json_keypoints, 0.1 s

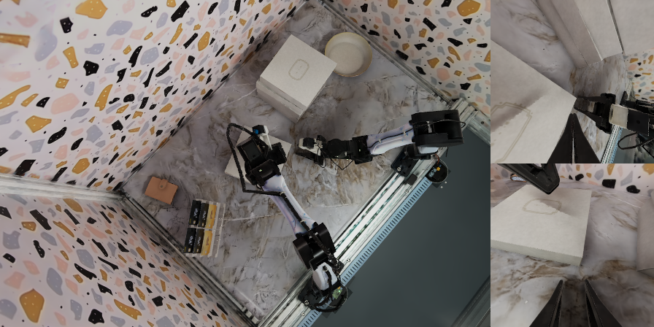R 349 -37 21, 74 39 -55, 47 -88 0, 31. L 414 28 106, -1 -71 -71, -51 -60 61, 0. Camera 367 282 1164, 10 -13 -99, -79 -62 0
{"right": {"points": [260.2, -84.0, 87.1, 337.1, -14.7, 21.3, 360.8, -59.6, 21.4]}, "left": {"points": [415.5, 112.8, 191.0, 409.3, 22.0, 112.2, 419.6, 34.1, 100.0]}}

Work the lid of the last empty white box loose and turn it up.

{"right": {"points": [266.7, -81.2, 86.7, 342.6, -11.6, 20.1, 366.6, -55.8, 20.3]}, "left": {"points": [417.9, 107.0, 151.0, 410.3, 17.1, 71.3, 420.1, 29.4, 58.9]}}
